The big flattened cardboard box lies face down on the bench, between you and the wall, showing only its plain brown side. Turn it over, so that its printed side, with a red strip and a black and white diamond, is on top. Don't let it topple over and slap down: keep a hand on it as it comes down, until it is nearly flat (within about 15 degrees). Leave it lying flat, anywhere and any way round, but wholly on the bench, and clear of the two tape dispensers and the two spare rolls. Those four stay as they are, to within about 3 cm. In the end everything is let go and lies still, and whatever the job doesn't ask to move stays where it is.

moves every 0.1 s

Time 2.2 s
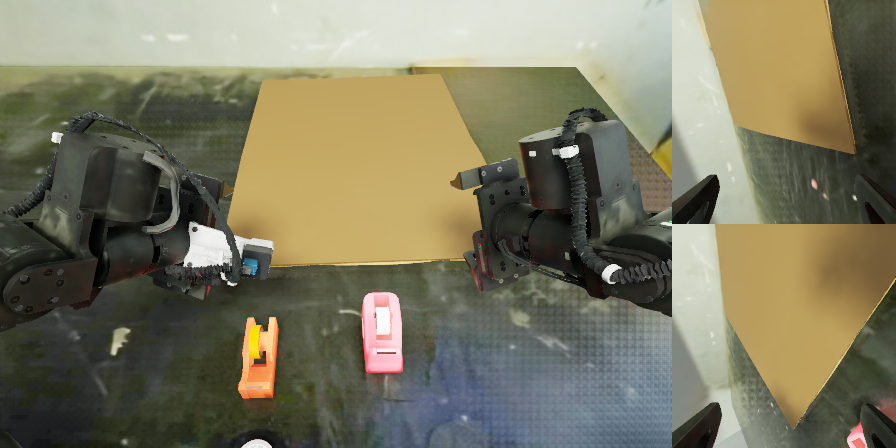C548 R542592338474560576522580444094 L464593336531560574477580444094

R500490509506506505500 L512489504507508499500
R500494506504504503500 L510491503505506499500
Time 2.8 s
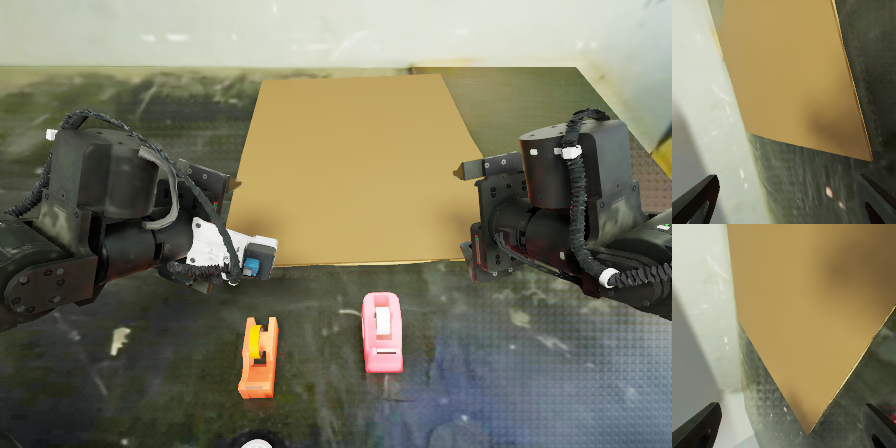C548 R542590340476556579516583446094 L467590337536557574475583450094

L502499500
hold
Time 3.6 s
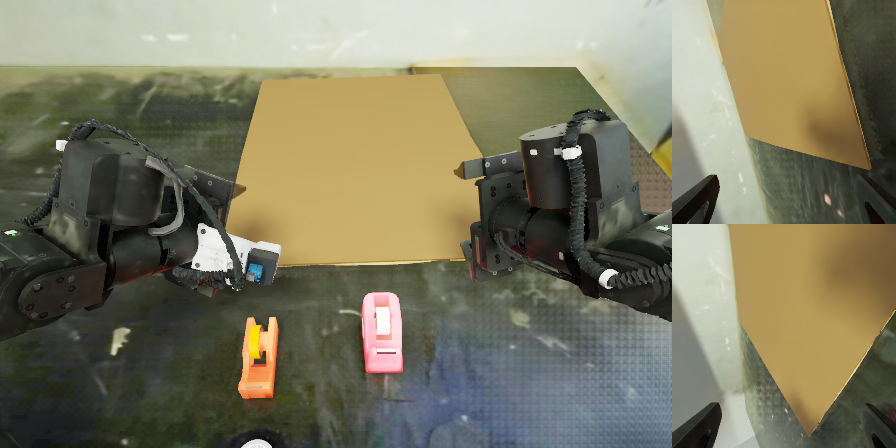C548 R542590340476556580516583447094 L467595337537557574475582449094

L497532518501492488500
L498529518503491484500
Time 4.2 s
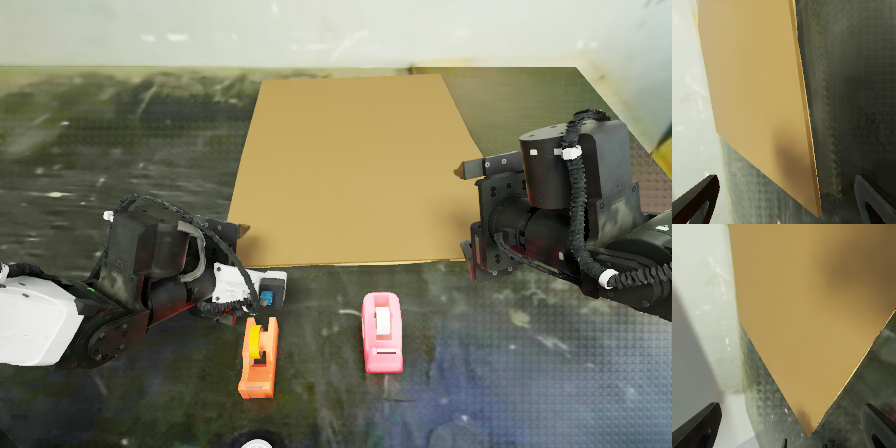C548 R542590340476556580516583447094 L466616340536556575489582444094

L501502512507495490500
L501499511506496492500
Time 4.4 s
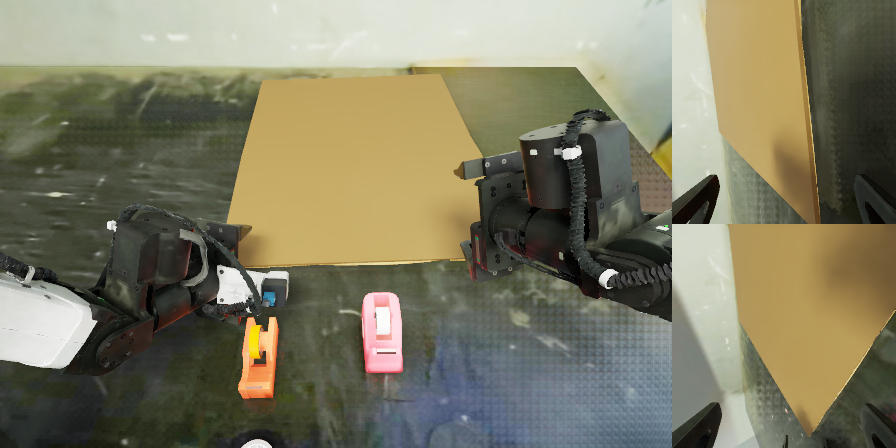C548 R542590340476556580516583447094 L467617342538551577492585447094

L499505507503497494500
L497509504501497496500
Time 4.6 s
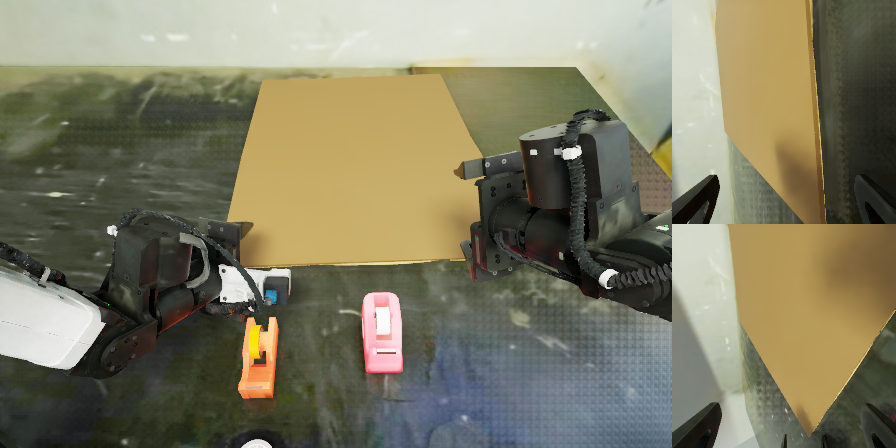C548 R542590340476556580516583447094 L468616343539548579495587450094

L496512502499497498500
L494513500497497499500
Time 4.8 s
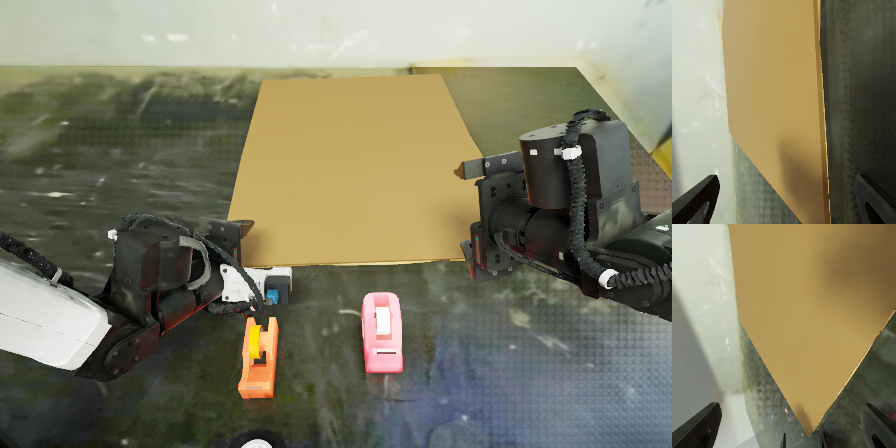C548 R542590340476556580516583447094 L469616344540545580496588453094

L493513498495497500500
L493514497494497500500
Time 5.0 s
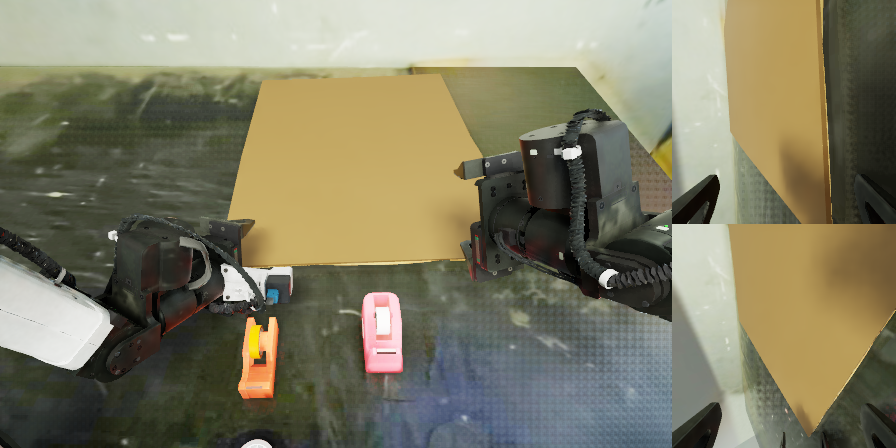C548 R542590340476556580516583447094 L469616344540544580496588453094

L493514496494497500500
L492514496494497500500
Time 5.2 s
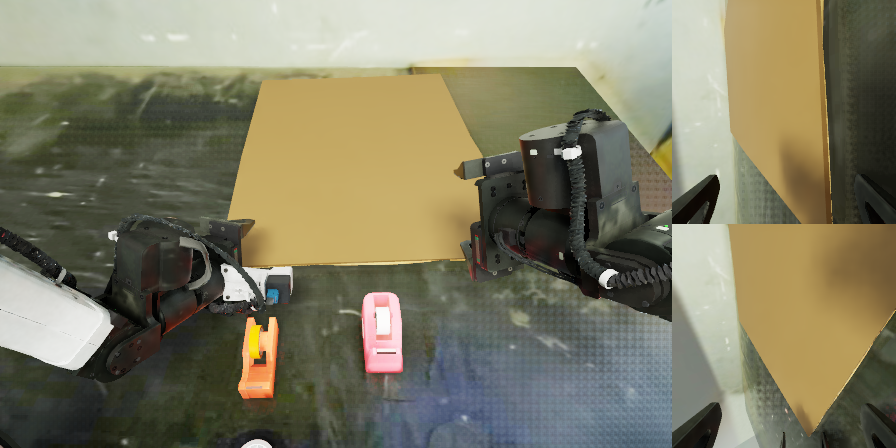C548 R542590340476556580516583447094 L469616344540544580497588453094

L492514496494497500500
L493514496494498501500
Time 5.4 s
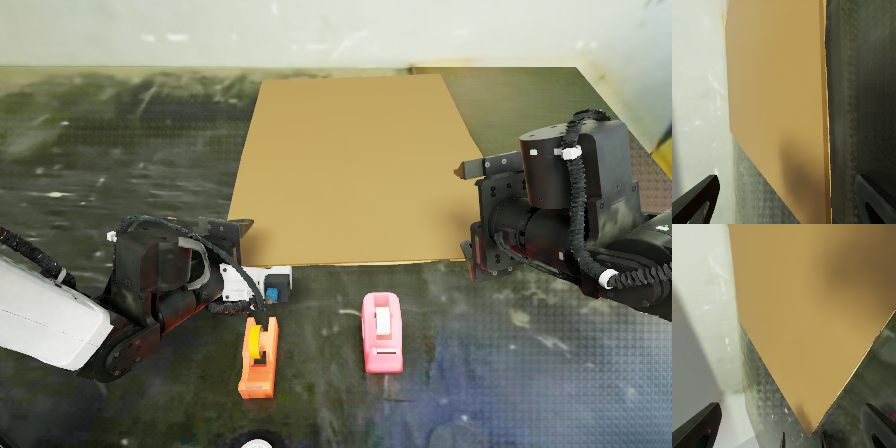C548 R542590340476556580516583447094 L468616344540544581498588453094

L493513496494498502500
L494513496495498503500
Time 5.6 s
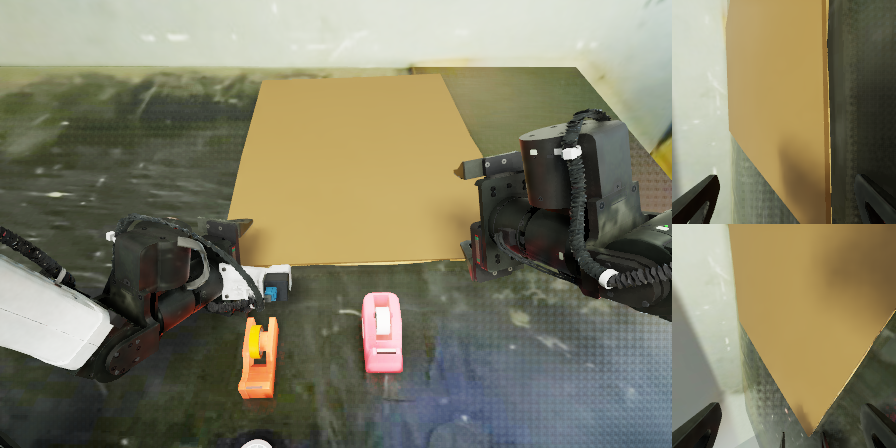C548 R542590340476556580516583447094 L468616344540544580500588452094

L494513496495499503500
L495513496495499503500
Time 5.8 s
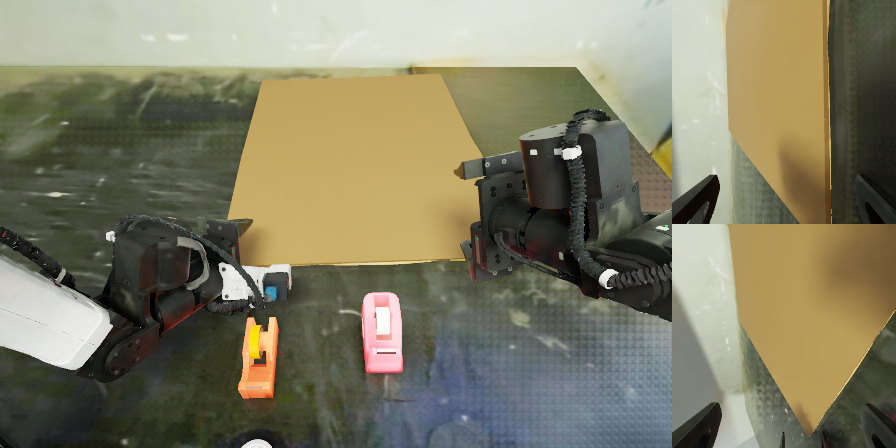C548 R542590340476556580516583447094 L468616344540544580500588452094

L495512496496499503500
L496511496496499503500
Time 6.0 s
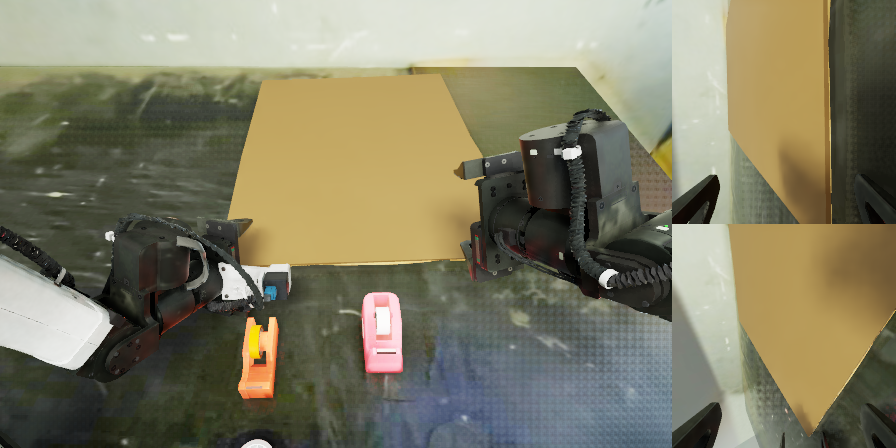C548 R542590340476556580516583447094 L468616344540544580500588452094

L496511496496499504500
L496511495496499503500
L496511496496499503500
L496511496496499503500
L496511496496499503500
L496511496496499503500
L496511496496499503500
L496511496496499503500
L496511496496499503500
L497509500497499503500
L498507503497499503500
L499505509498499503500
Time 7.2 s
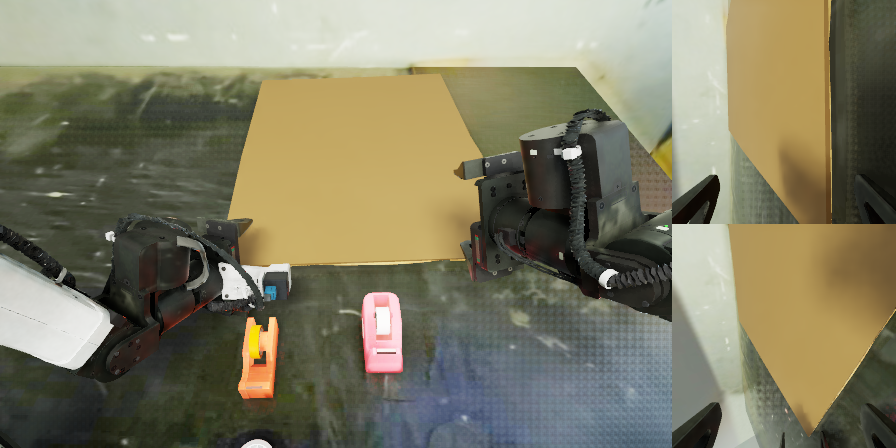C548 R542590340476556580516583447094 L468616345540544581500588452094

L499504514498498502500
L500503519499498503500
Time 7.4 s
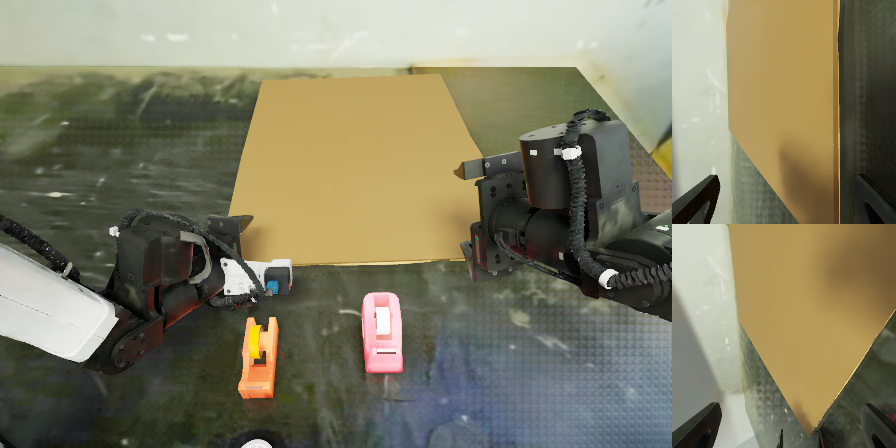C548 R542590340476556580516583447094 L468616347539544581501588452093

L500502520500498503500
L501500524500499504500
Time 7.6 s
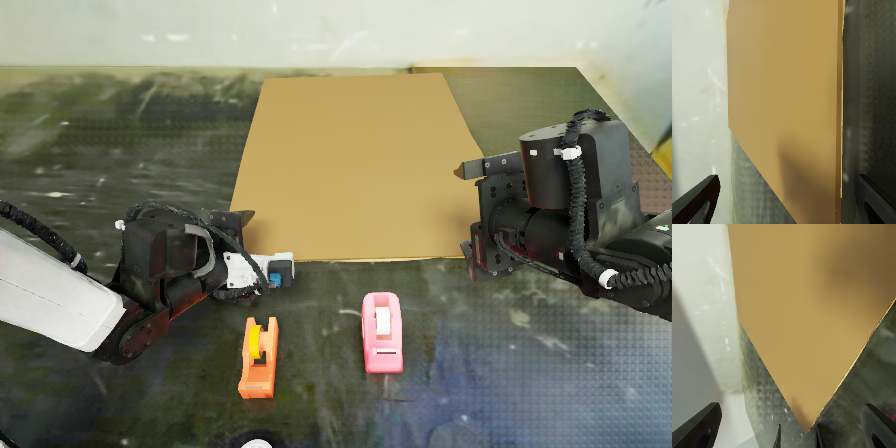C548 R542590340476556580516583447094 L469616350538544581501588452093

L501498526501498504500
L501496532501498505500
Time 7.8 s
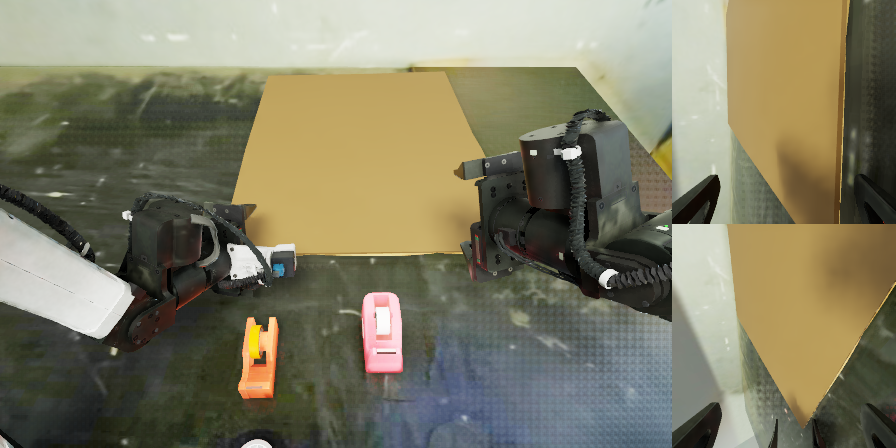C548 R542590340476556580516583447094 L469616353537544582502588452093

L501494536501498505500
L500493541502498506500
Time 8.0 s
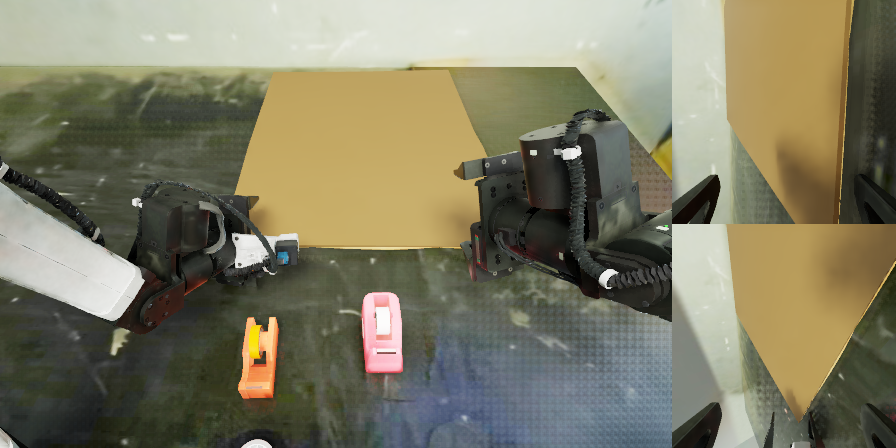C548 R542590340476556580516583447094 L469616359535545582501587451093

L501492543503498506500
L502491544504498506500
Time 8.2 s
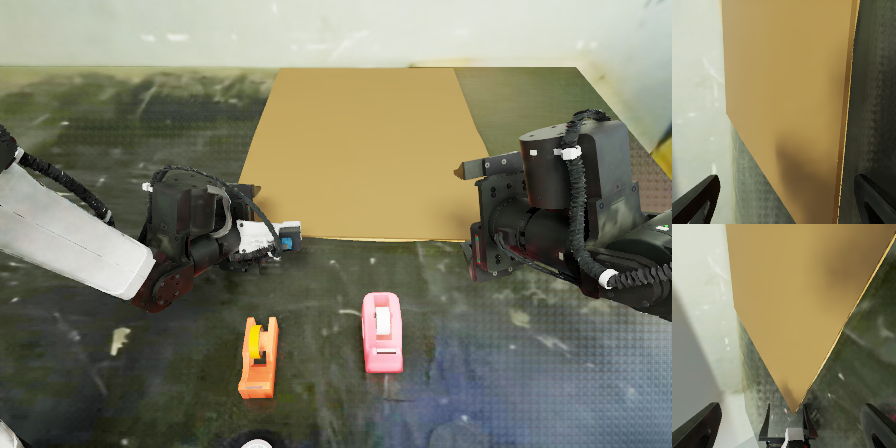C548 R542590340476556580516583447094 L469616365533546583500587451093

L502490545505498505500
L502490544505498505500
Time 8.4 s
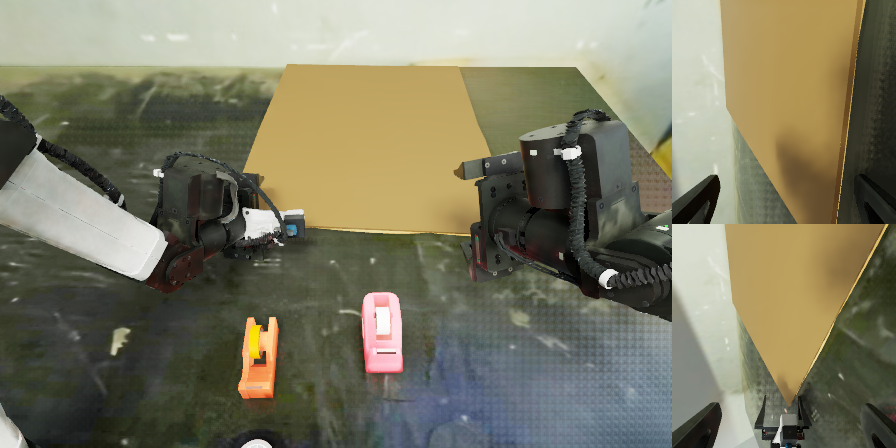C548 R542590340476556580516583447094 L469616371531546583500587452093

L501490543505499505500
L501489539506499505500
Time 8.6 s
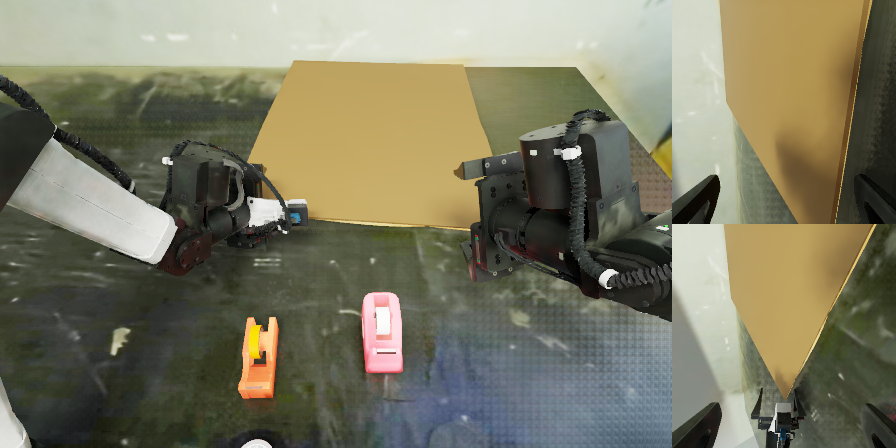C548 R542590340476556580516583447094 L470616376529547584499588452093

L501488537506498505500
L502484533509498504500
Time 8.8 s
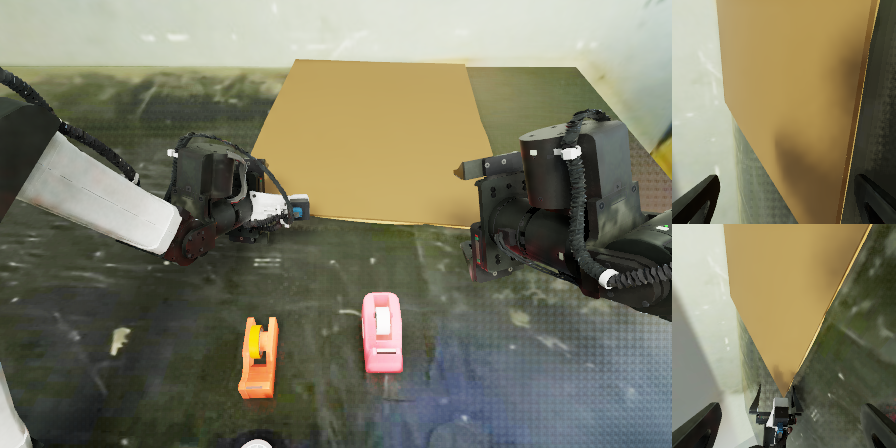C548 R542590340476556580516583447094 L470616378529548583497587451093

L501479536513496504500
L500500500500500500500
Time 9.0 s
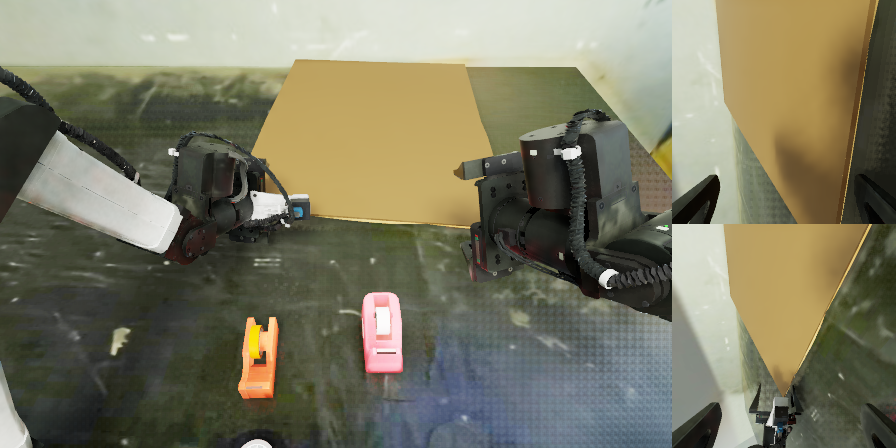C548 R542590340476556580516583447094 L470616379529548583497587451093

L500500500500500500500
L498503490
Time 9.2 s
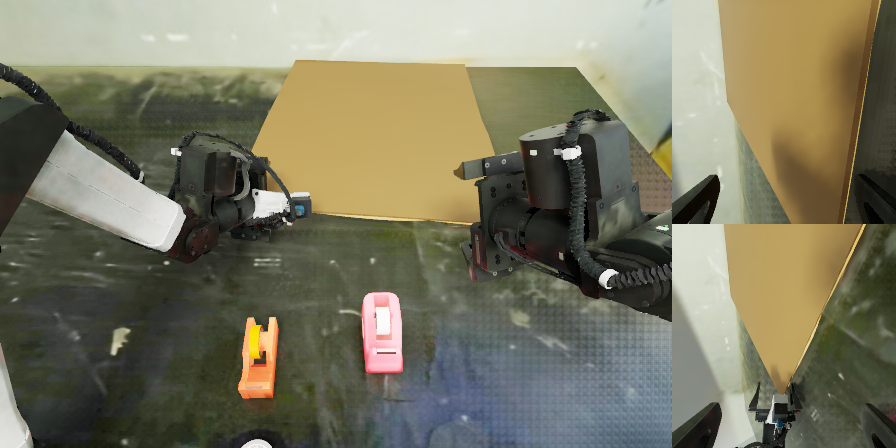C548 R542590340476556580516583447094 L470616380528547584497588452093

L499502492
L499502492
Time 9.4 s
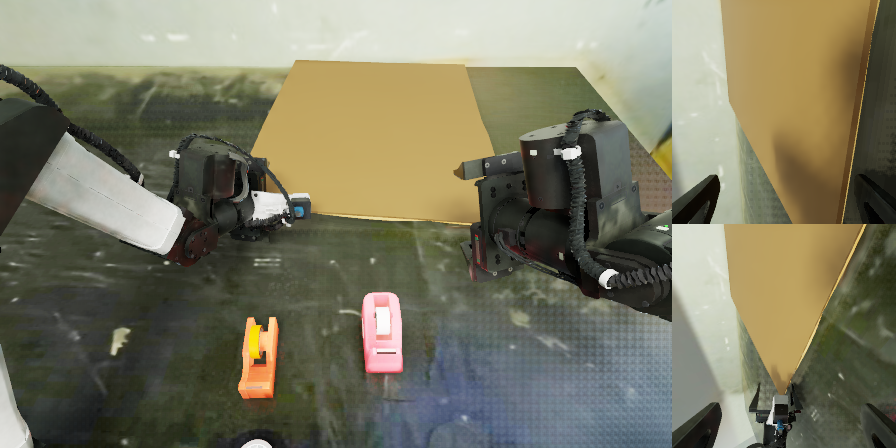C548 R542590340476556580516583447094 L470616379529546584498588453093

L500502493
L500502494
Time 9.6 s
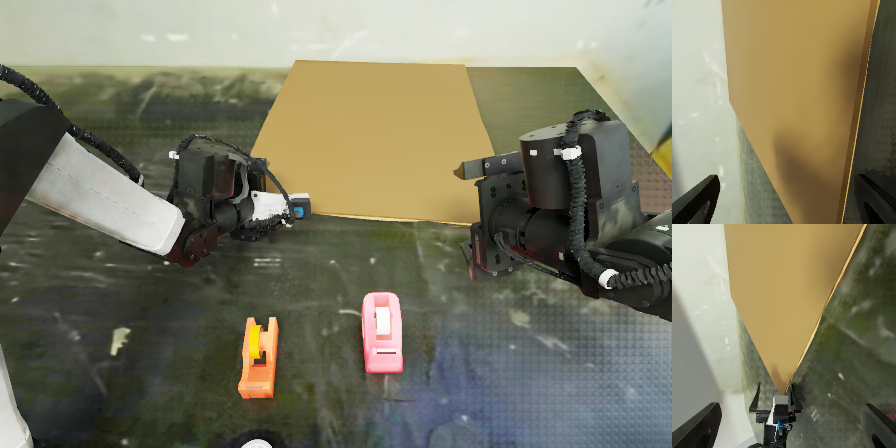C548 R542590340476556580516583447094 L470616379529545584498588453093

L500502494
L500502496
L500502499499500501500
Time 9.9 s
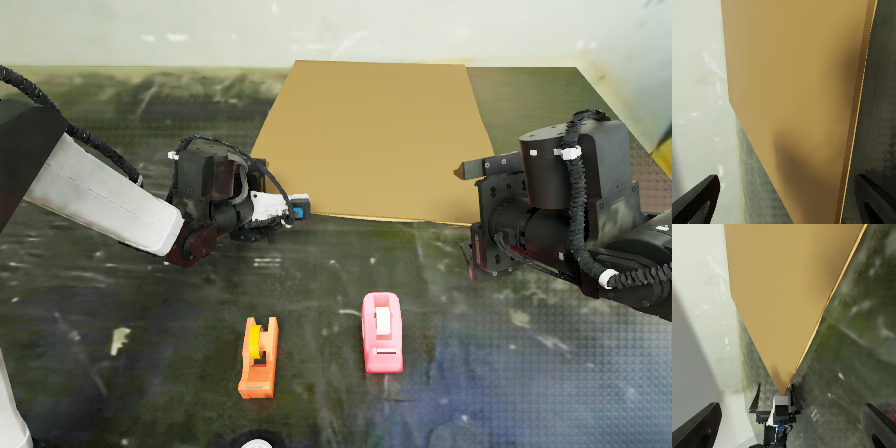C548 R542590340476556580516583447094 L470616379529546584498588453093

L500501502500499501500
L501500504
L501498505502498501500
L501495506503498501500
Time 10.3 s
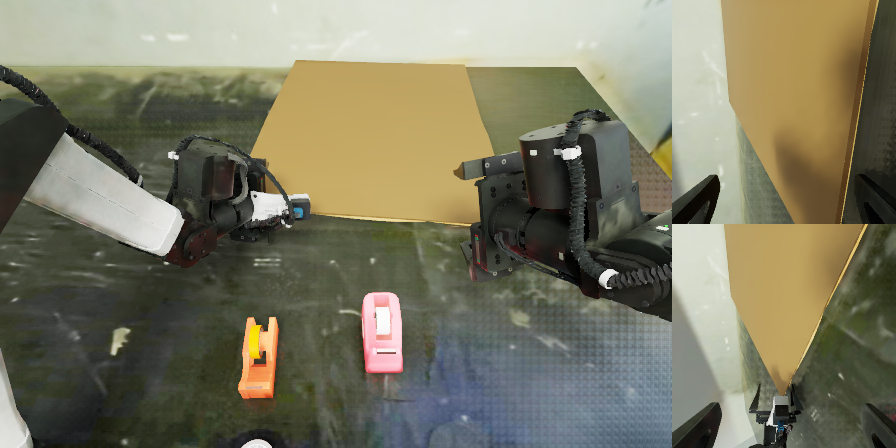C548 R542590340476556580516583447094 L470616379528546584498588453093

L501492506504497501500
L501490507505497501500
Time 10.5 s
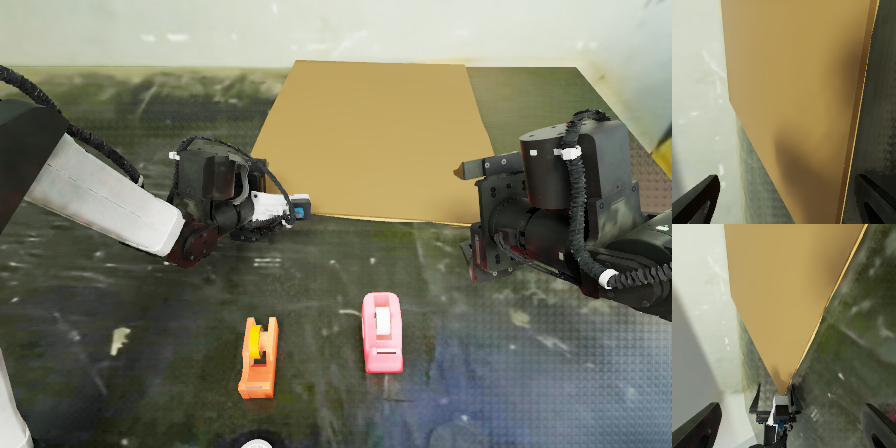C548 R542590340476556580516583447094 L470616379528546585497588453093

L501490507505498501500
L501490507505498500500
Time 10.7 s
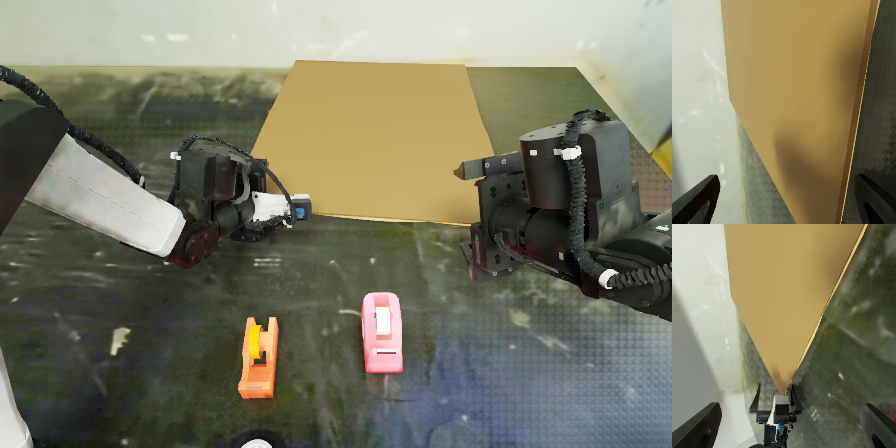C548 R542590340476556580516583447094 L470616379527546585497588453093

L501490507504498500500
L501490507504498500500
L501490507504498500500
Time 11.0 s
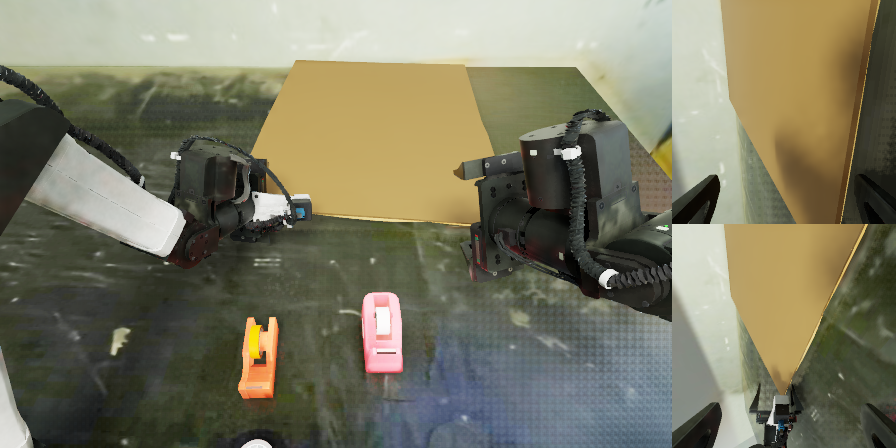C548 R542590340476556580516583447094 L470616379527546585497588453093

L501490507504499500500
L501490507504499500500
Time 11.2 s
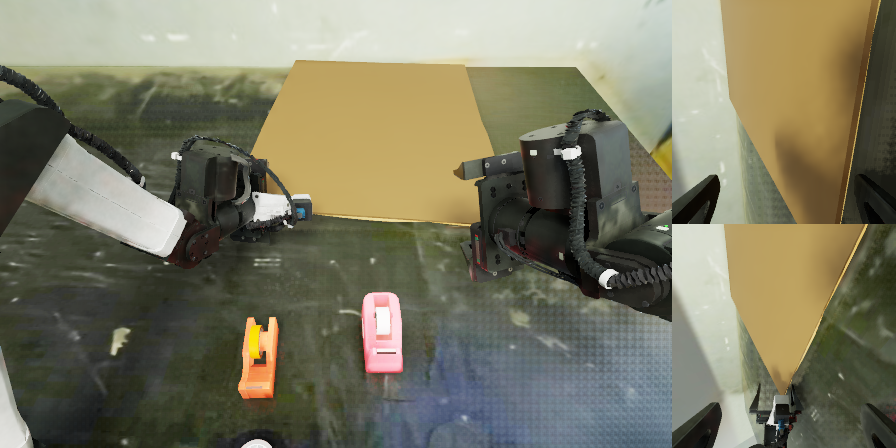C548 R542590340476556580516583447094 L470616379526546585497588453093

L501491507504499500500
L501491506504499500500
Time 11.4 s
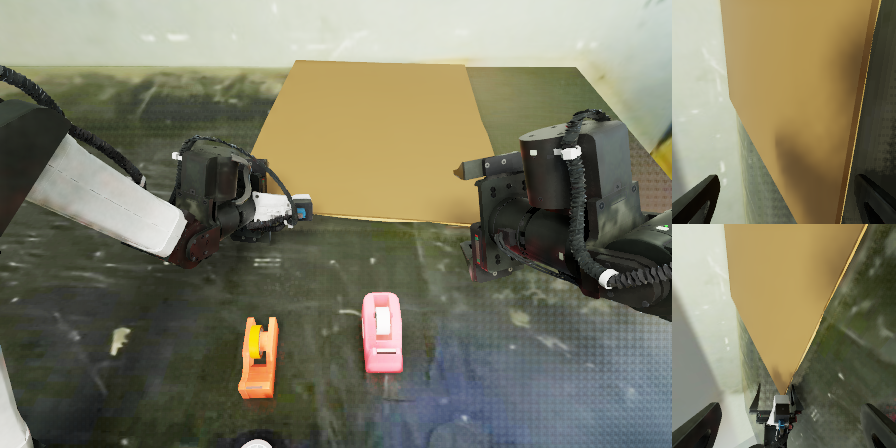C548 R542590340476556580516583447094 L470616379526546585497588453093

L501492506503500500500
L501492506503500500500
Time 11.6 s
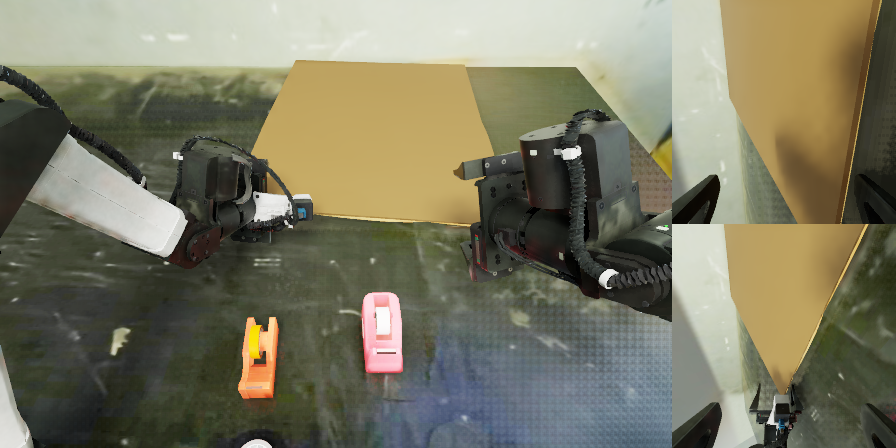C548 R542590340476556580516583447094 L470616379525546585497588453093

L501492506503500499500
L501492505503500499500
